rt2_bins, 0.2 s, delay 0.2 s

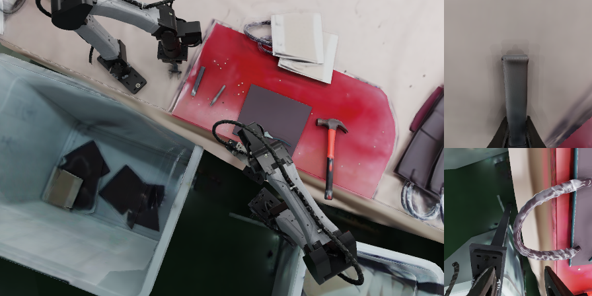R 60 -214 85, 1 1 -100, 99 16 1, 52. L 157 261 -8, -3 3 -100, 65 -76 -4, 19. Camera -80 -195 990, 12 11 -99, 68 -73 0

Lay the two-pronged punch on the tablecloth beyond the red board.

0 128 128 128 128 128 128 114 128 128 128 129 127 127 255
